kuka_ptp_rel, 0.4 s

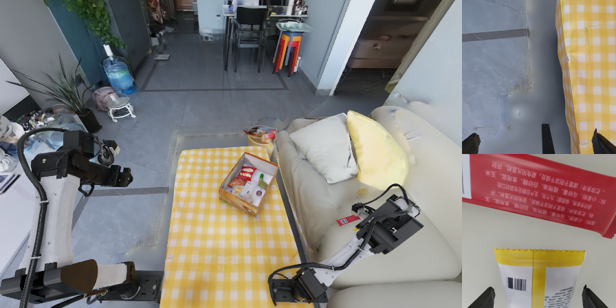R joints -59 131 99 -59 0 -90, 221 -679 417, 0 0 -100, 52 -86 0, 73. L joints 13 77 99 -85 6 12, 270 354 726, 48 1 -88, 0 -100 -1, 92. Camera -119 -42 1275, 69 -1 -72, 1 -100 2

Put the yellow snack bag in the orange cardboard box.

R: PTP_REL {A1 -0.03, A2 0.04, A3 0.47, A4 -0.05, A5 -0.11, A6 -0.01}
R: GRIP(60.0)
